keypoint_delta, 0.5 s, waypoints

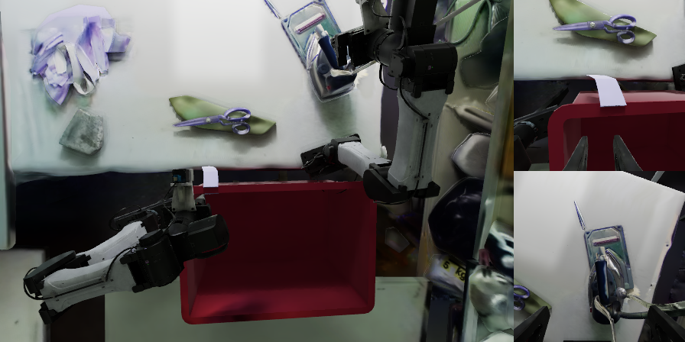R 271 697 231, -17 88 45, 94 0 35, 95. L -84 753 -142, 14 94 32, 99 -16 4, 26. Camera 1017, 8 99 -10, 100 -8 0

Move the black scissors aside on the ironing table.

R500500500 L419471535502495516493496514
